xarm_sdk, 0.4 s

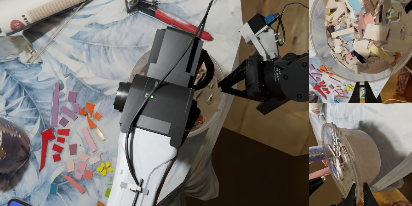R 146 -137 75, 56 52 -65, -47 -45 -76, 13. L 199 -16 119, 6 -10 -99, -98 -19 -4, 9. Camera 136 70 807, 12 -13 -98, -76 -66 0
right.set_servo_cartesian([146.4, -136.7, 75.1, -130.5, -0.4, -46.9])
right.set_gripper_position(116)
left.set_servo_cartesian([198.6, -16.0, 119.5, -177.6, -6.5, -79.2])
left.set_gripper_position(83)

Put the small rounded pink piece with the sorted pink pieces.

right.set_servo_cartesian([146.2, -136.7, 75.2, -130.5, -0.4, -46.9])
right.set_gripper_position(82)
left.set_servo_cartesian([199.3, -16.0, 119.1, -177.7, -6.4, -79.2])
left.set_gripper_position(42)
